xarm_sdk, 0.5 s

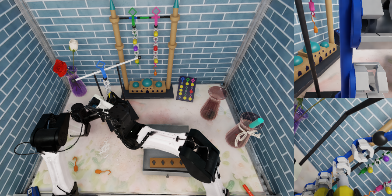R 386 145 310, 93 36 1, 25 -66 70, 22. L 452 175 144, 47 -88 -1, -88 -47 -1, 20. Camera -89 -39 847, 65 3 -76, 1 -100 -3
right.set_servo_cartesian([386.0, 144.8, 309.9, 89.3, -45.4, 111.9])
right.set_gripper_position(201)
left.set_servo_cartesian([452.0, 175.5, 143.8, -130.1, -88.9, -111.7])
left.set_gripper_position(180)

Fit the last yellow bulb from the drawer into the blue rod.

right.set_servo_cartesian([394.1, 147.2, 310.5, 88.5, -45.3, 116.2])
right.set_gripper_position(104)
left.set_servo_cartesian([451.9, 175.4, 143.9, -122.9, -88.8, -118.9])
left.set_gripper_position(76)
